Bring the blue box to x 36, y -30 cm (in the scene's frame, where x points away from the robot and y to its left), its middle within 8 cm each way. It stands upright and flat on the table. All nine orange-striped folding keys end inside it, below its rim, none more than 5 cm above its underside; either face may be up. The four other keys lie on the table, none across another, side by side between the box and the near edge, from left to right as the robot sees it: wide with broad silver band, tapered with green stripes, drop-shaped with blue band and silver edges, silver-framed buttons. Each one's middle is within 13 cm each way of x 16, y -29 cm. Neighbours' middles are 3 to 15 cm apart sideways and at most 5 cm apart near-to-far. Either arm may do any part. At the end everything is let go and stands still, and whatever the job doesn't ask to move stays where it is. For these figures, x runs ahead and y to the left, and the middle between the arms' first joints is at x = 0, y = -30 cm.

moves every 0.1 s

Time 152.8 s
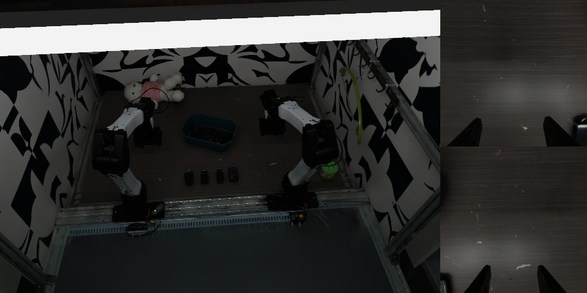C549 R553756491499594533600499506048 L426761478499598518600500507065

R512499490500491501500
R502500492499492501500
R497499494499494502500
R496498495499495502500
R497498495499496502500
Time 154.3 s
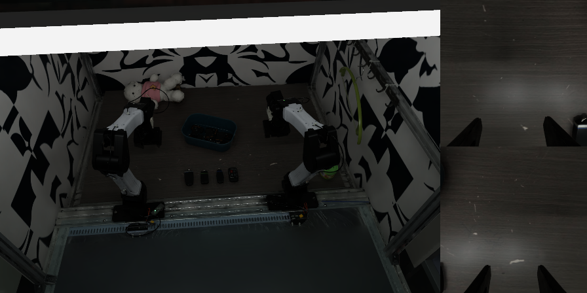C549 R554756488496595532599500514048 L426761478499598518600500507065

hold
hold
hold
hold
hold
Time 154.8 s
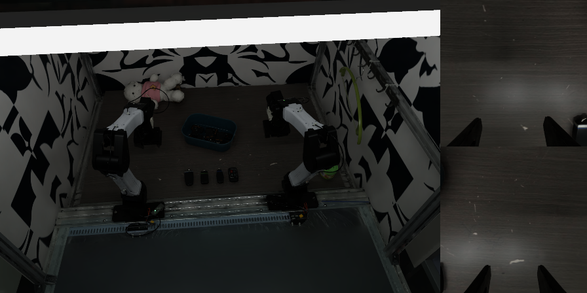C549 R554756488496595532599500514048 L426761478499598518600500507065

hold
hold
hold
hold
hold
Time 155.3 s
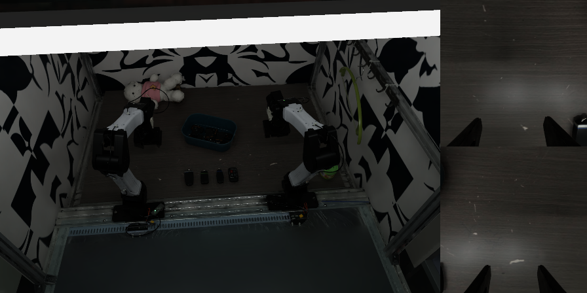C549 R554756488496595532599500514048 L426761478499598518600500507065

done
